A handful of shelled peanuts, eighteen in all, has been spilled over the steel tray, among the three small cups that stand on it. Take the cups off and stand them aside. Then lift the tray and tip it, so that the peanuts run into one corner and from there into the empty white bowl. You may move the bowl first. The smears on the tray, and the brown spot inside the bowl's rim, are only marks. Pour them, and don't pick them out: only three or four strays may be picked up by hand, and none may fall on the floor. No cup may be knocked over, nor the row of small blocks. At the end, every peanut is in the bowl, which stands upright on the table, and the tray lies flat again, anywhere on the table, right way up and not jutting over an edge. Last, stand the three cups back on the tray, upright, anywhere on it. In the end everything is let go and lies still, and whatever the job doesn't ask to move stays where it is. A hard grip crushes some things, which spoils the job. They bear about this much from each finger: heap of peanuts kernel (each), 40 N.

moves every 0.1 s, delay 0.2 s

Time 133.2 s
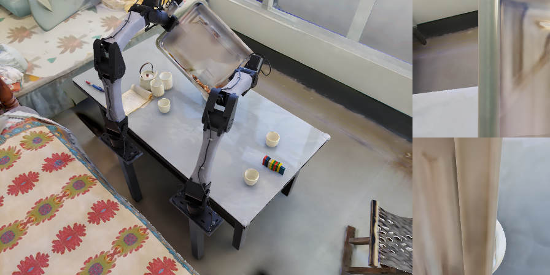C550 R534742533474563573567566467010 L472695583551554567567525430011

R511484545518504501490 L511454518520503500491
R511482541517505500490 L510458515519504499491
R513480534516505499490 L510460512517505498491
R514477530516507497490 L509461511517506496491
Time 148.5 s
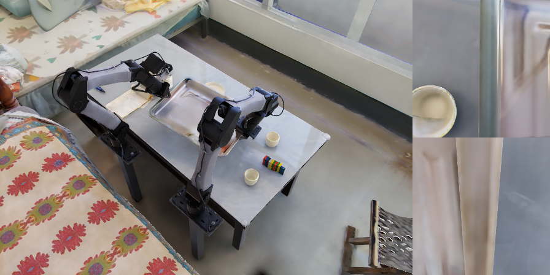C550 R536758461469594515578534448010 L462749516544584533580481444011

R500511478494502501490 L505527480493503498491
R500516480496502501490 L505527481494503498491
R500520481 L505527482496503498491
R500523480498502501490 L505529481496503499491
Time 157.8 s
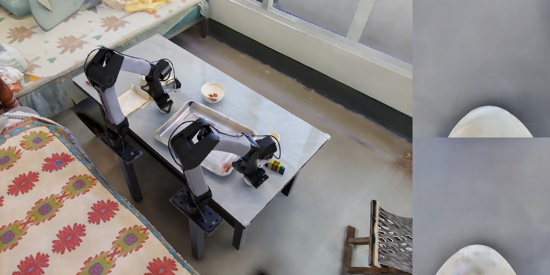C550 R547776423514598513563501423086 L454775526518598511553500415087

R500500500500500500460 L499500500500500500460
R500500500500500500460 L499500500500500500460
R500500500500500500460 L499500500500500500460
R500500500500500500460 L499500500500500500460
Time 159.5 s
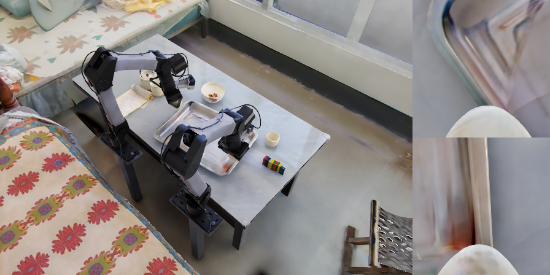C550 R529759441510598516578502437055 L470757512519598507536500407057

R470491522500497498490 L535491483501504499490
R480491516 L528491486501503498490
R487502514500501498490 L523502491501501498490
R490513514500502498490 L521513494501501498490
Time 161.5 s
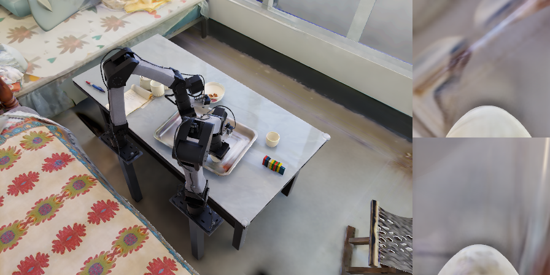C550 R514776452509598516582502442055 L485774502519598505529500404057

R503501499 L503501500
R503501499 L502501500
R503501499
R502501498
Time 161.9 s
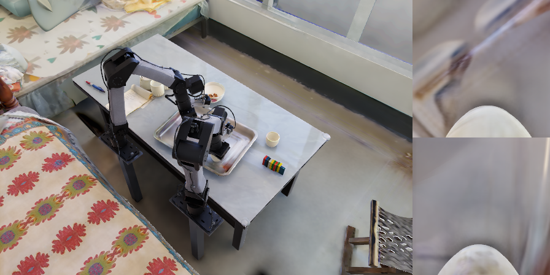C550 R514776452509598516582502442055 L486774502519598506529500404057

R501501498
R501501498
R501501498
R501501498
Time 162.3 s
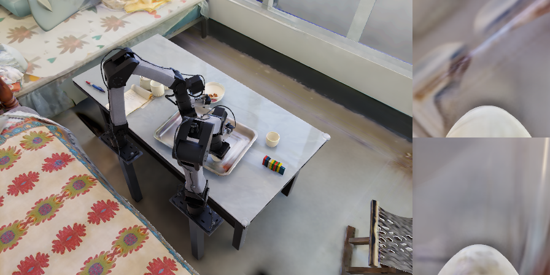C550 R514776452510598517581502442055 L486774502520598506529500404057

R501501498
R500501498499500499533 L500501500500500500531
R501501498499500499533 L500501500500500500531
R500500498499500500527 L500500500500500500525
R500497502 L501497501
R499497503 L501496501
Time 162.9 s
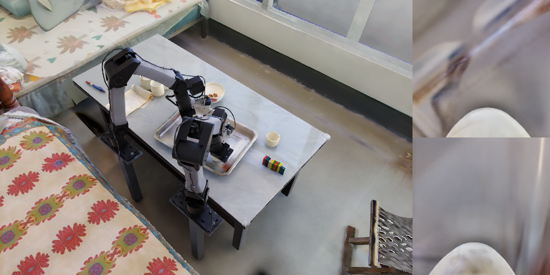C550 R514776451511598515581500442086 L486776502518598506529500404087

R499497503 L501496501
R500497503 L501496501
R498481501 L499482500
R497466500 L497469500
R505447501 L494449502501501495500
R512436499502502500500 L492434504502502490500
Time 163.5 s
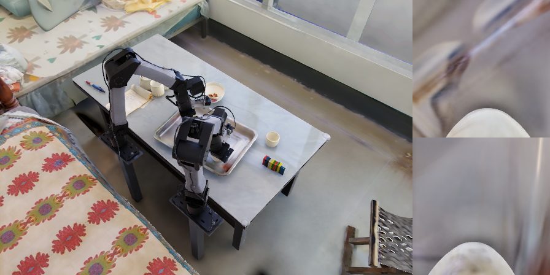C550 R514775452511598515581500442086 L485775502518598506529500404087

R523451500 L487438509503503488500
R529473499497501502500 L483450514502504487500
R532491500495499503500 L482462516501505488500
R521500501495497504500 L487475509500506491500
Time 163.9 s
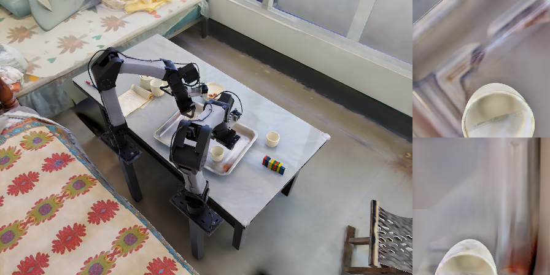C550 R522758456514597520578501438086 L484758505529595511530502405087

R522499506498497503500 L488478508500508490500
R525497510500497502500 L487479510500508489500
R534496515501498502500 L484476515500508487500
R526497513501497502500 L488480511500508489500
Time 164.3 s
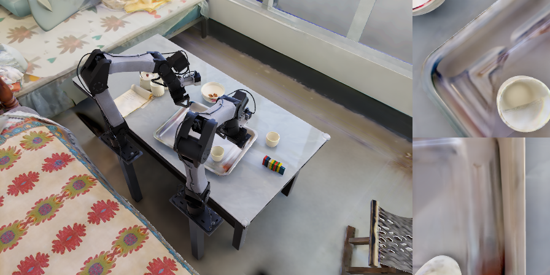C550 R532758456514598514576499436086 L480749512538591513529502404087

R526497513501497502500 L491479509501509487500
R528496515502497502500 L492477511502510486500
R535496517502498502500 L490473515503510483500
R526497513501498502500 L493476511503509485500
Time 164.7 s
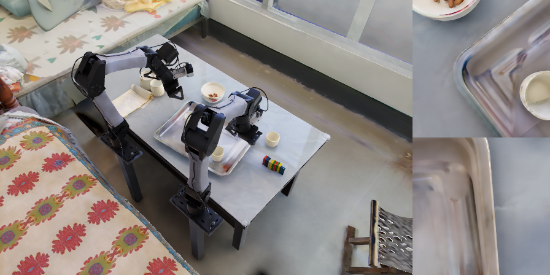C550 R543758459514598514575498434086 L474744519547587514528500404087

R524498512501498503500 L496473511504510484500
R526498513501498503500 L497470513504511483500
R532499514501499503500 L496466517505510481500
R525499511500498503500 L498466516506509483500
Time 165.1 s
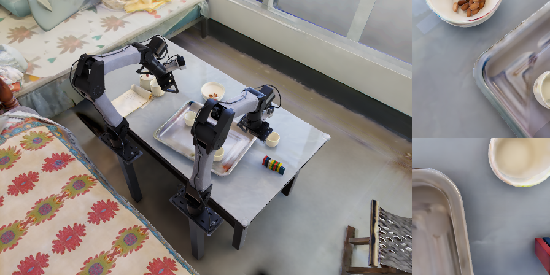C550 R555757464515598514574498433086 L469740525555582513526498404087

R519500509500498503500 L502468511506510484500
R514499508500497504500 L503471509505510486500
R513500507500498504500 L502474510504509487500
R512501506500498503500 L501477509503508488500
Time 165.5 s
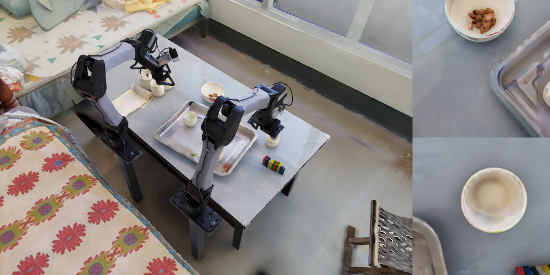C550 R566757467516598514573498431086 L465734531565575514524498403087

R508501504500498503500 L502482505502507490500
R505501504500498504500 L503484502501507491500
R505500504500498503500 L503484502501506491500
R505500504501498503500 L502484503501506492500
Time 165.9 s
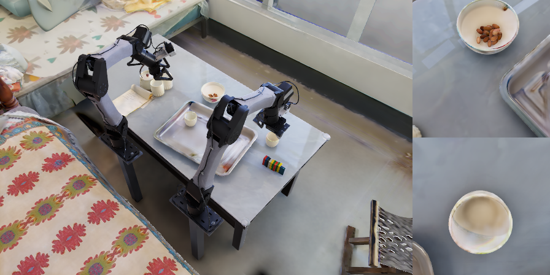C550 R571757469516598514572498431086 L464730535571569515521500402087

R504501504501498503500 L502485503501505492500
R504502504500498504500 L502485503501505492500
R502502504500498504500 L502487501500505493500
R499502503501498504500 L503488500500505494500
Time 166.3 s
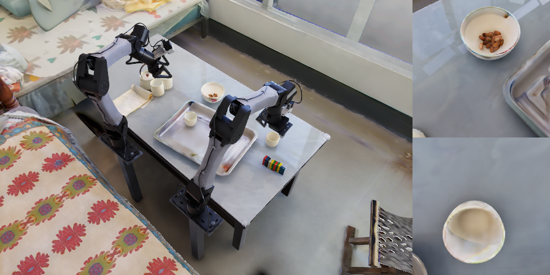C550 R574757470516598514572498430086 L463728536573566515520500402087

R496502501501498504500 L504489498500505495500
R495501501501498503500 L504490497500504495500
R495501501501498503500 L504490497500504495500
R496501501501497503500 L504490497500504495500
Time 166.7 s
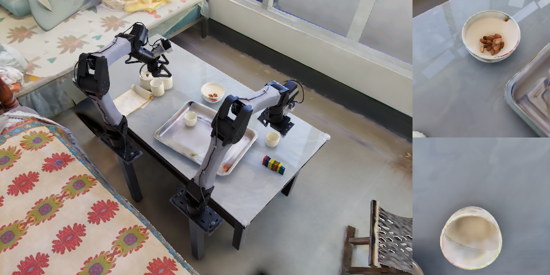C550 R575757470515598514572499430086 L463727537574565514519500402087

R496501500500498503500 L503492498500503496500
R497501500 L502495498500502497500
L501498499
hold
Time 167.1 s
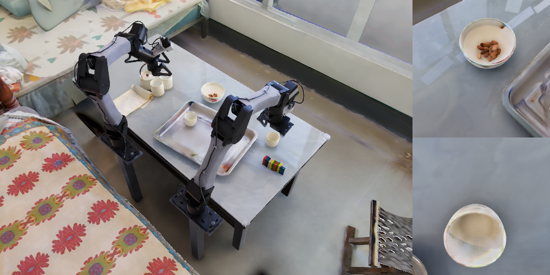C550 R574757470513598514573500431086 L464725537577562513516500401087

hold
hold
hold
hold
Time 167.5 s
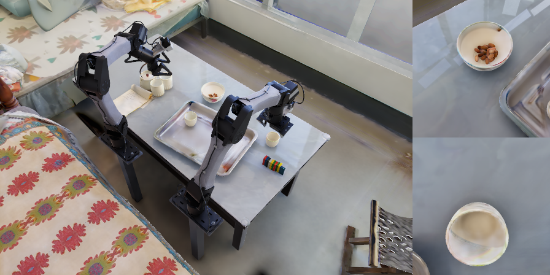C550 R574757470512598514573501432086 L464725536578562512515499401087

R501515501
R502527502
R501530501
R503533503
R505529505
R507525507502500497500
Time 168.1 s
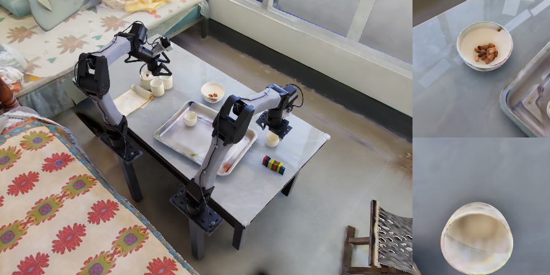C550 R573763470510599512573501432086 L464725536578562512515499401087

R506523506502500497500
R505520505502500498500
R504518504
R503517504
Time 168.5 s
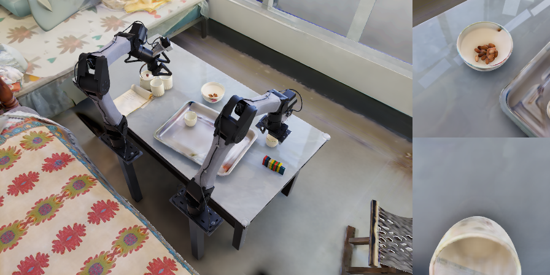C550 R574769471510599513573501432086 L464725536578562512515499401087

R503516503
R502516502
R502516502
R501514502
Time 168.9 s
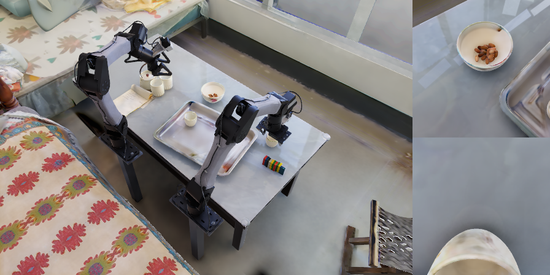C550 R575772472511598513573501432086 L464725536578562512515499401087

R501511501
R500509500
R500508500
R499508500
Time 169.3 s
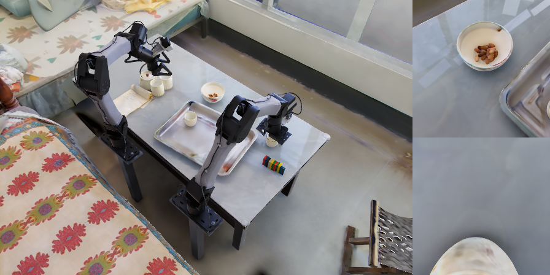C550 R576774472511598513573501432086 L464725536578562512515499401087

R499508500
R499506500
R501502501
hold
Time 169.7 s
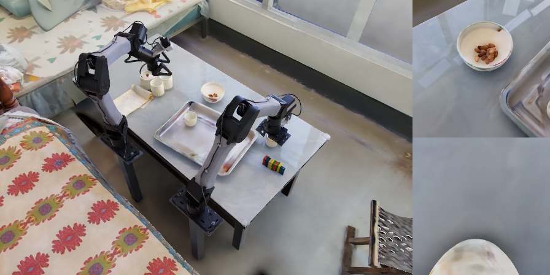C550 R575776472511598513573501432086 L464725536578562512515499401087

hold
hold
hold
hold
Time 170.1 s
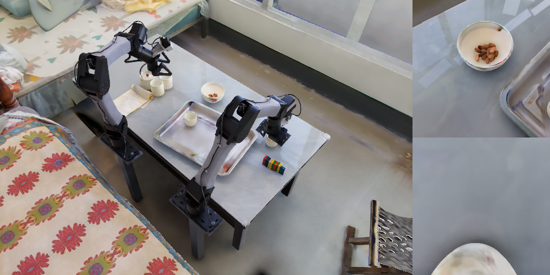C550 R576776472512598514573501432086 L464725536578562512515500401087

R499500499500500500460
R499500499500500500460
R499500499500500500460
R499500499500500500460
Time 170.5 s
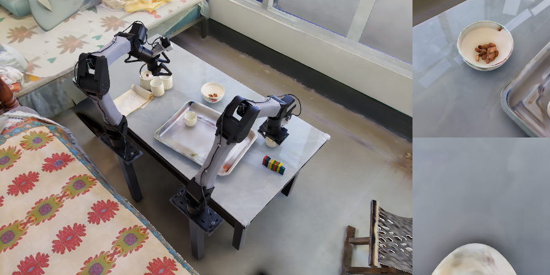C550 R576776472512598514573501432062 L464725536578562512515500401087

R500500499500500500460
R500500499500500500460
R499485499
R499470499
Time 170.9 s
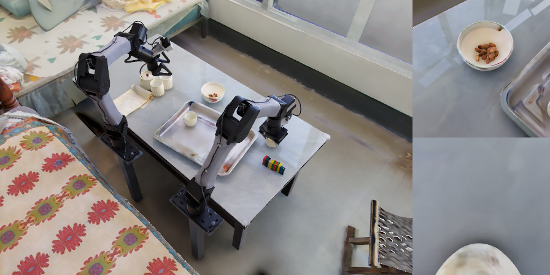C550 R576776472512598514573501432057 L464725536578562512515500401087

R493449499500499500490
R488429501500498499490
R475434504502497498490
R462444503502496497490
R450460503501495498490
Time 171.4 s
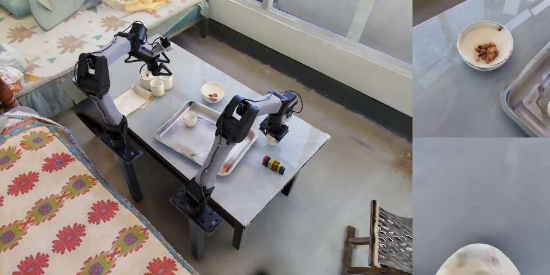C550 R575769472510599513573501432057 L464725536578562512515500401087

R461476500
R464484499
R463485500500501499490
R458483500501501498490
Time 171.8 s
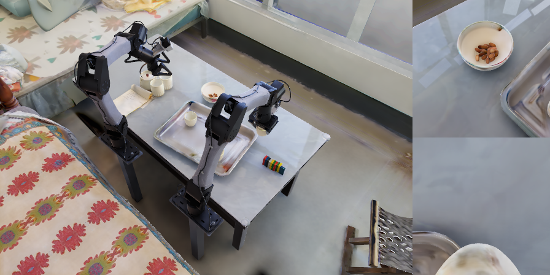C550 R562761475510598515579502438057 L464725536578562512515500401087

R469478504503500496490
R471477505504500495490
R471480504504501495490
R464482504503501495490
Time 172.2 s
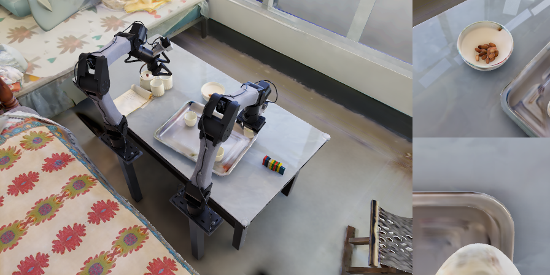C550 R548762474506599512581503441057 L464725536578562512515500401087

R473482506504501495490
R478492508504502495490
R482503506505503495490
R482510505504503495490
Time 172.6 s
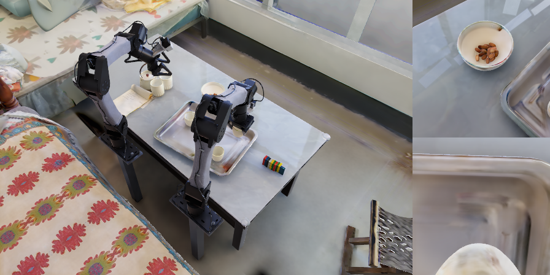C550 R537762475505599512583503444057 L464725536578562512515500401087

R487502507505502495490
R498498512507503494490
R507498512507504493490
R507501510506504494490
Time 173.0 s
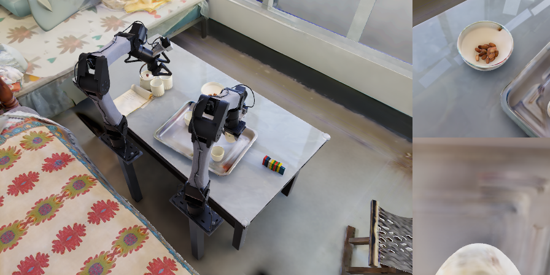C550 R530769473504599510583502445057 L464725536578562512515500401087

R507502508505503494490
R507502508504503495490
R506502507503503495490
R506502507503503496490
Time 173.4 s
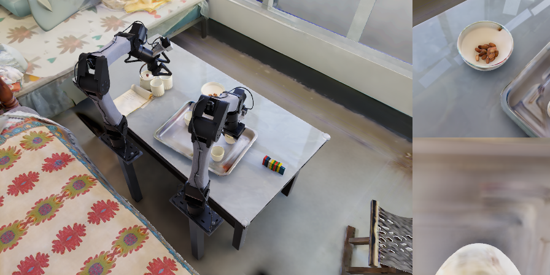C550 R530773474506599513583503444057 L464725536578562512515500401087

R506503506502503496490
R505505505501503496490
R505506505501503496490
R505504504501503497490
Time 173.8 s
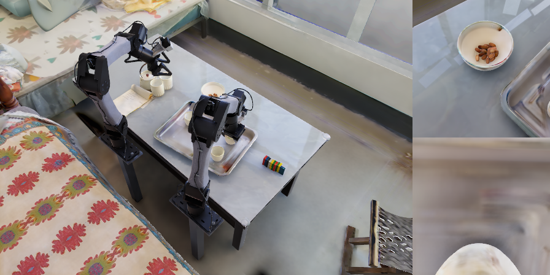C550 R530774475507599515583503444057 L464725536578562512515500401087

R505501504500502497490
R504500503500502497490
R504500503500502497490
R504500503500502497490
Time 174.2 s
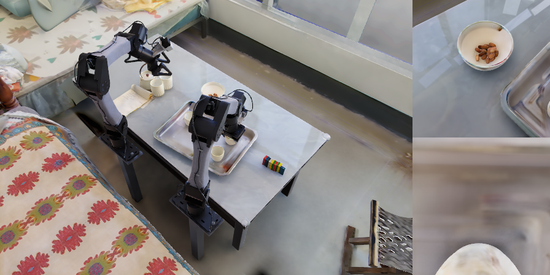C550 R530776476508598516582503443057 L464725536578562512515500401087

R504500502500502497490
R503500502499502498490
R502500501
hold
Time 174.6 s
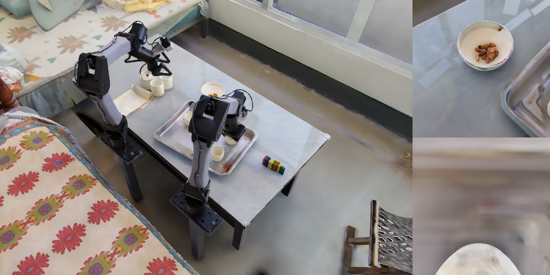C550 R531776476509598516582502443057 L464725536578562512515500401087

hold
hold
R500500501500500500531
R500500500500500500531
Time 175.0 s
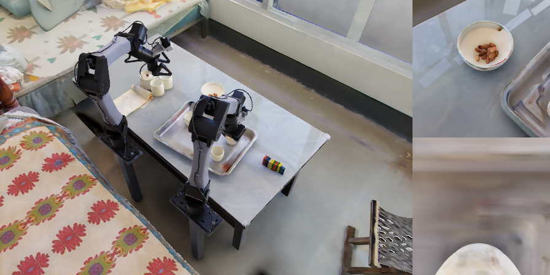C550 R531776476510598516581501442057 L464725536578562512515500401087

R499499500500500500525
R499496501
R500495501
R499496501
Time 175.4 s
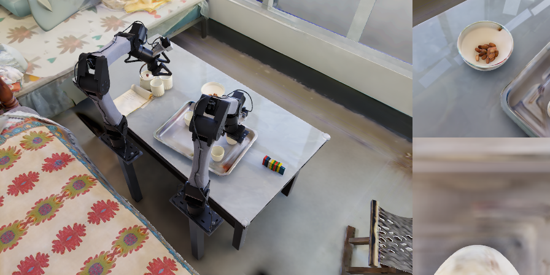C550 R532777476510598515581500442086 L464725536578562512515500401087

R498481500
R497467498
R497447493503501498500
R496431486505502497500
R497429469507504495500
R497436455507506494500
R498449442506507494500
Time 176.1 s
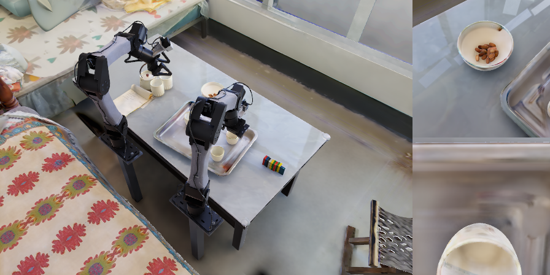C550 R531763475513597519581501441086 L464725536578562512515500401087

R500462433504508495500
R502468431503508495500
R501468433504507495500
R499480454502504496500
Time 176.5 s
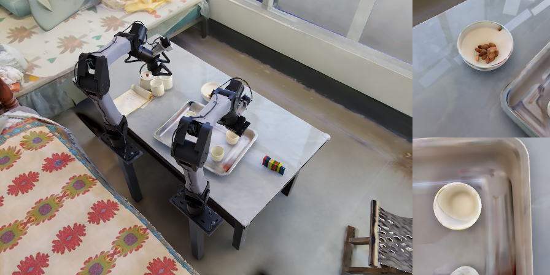C550 R531744461522593529577502436086 L464725536578562512515500401087

R497494473
R497506487496498501500
R498510492495498501500
R498508494496498501500
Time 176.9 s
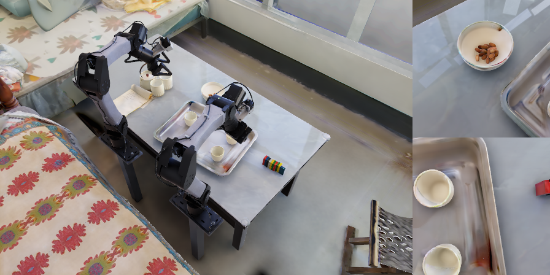C550 R531735448528590533572503431086 L464725536578562512515500401087

R498508495497498501500
R499506495497498501500
R500504497
hold
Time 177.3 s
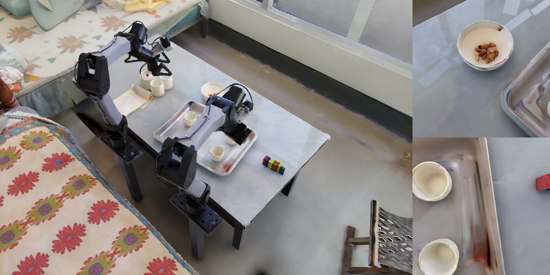C550 R531736447527591531573501432086 L464725536578562512515500401087

hold
hold
hold
hold
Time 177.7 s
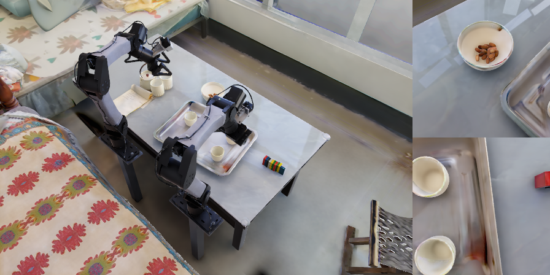C550 R531737447527592530574500432086 L464725536578562512515500401087

hold
hold
hold
hold
